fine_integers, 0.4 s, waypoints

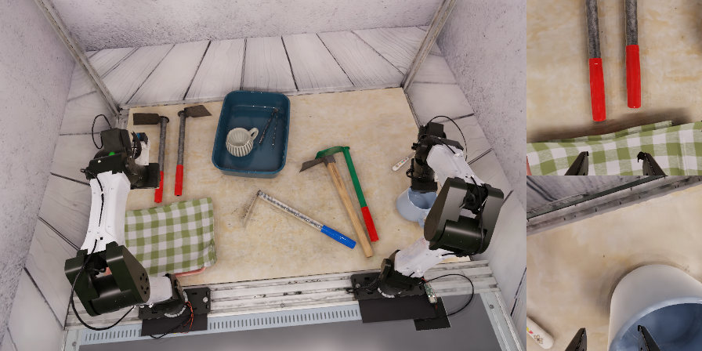R 272 -467 78, 1 -34 -94, -97 24 -10, 37. L 326 350 168, 40 -3 -91, -6 -100 1, 44. Camera -127 45 960, 48 -2 -88, -8 -100 -2
27172,-46669,7794,17774,-23044,4210,3673,32580,35024,16819,30531,-896,6461,4352

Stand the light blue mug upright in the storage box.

27392,-46680,7407,17999,-22884,4332,3586,32581,35024,16820,30529,-897,6475,4394
